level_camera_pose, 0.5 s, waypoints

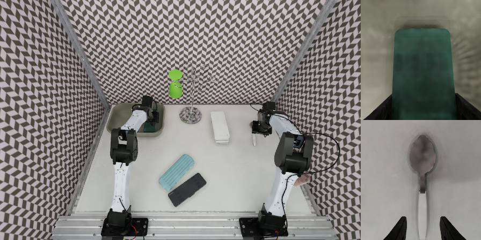R 453 839 596, 7 95 31, 98 -1 -19, 43. L -194 855 712, -1 85 52, 100 1 1, 72. Camera 897, 0 77 63, 100 0 0
R613710399507595531598499481043 L451714428499585552600501501072

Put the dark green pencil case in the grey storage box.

R613710399507595531598499481042 L453717429501583555600500499087
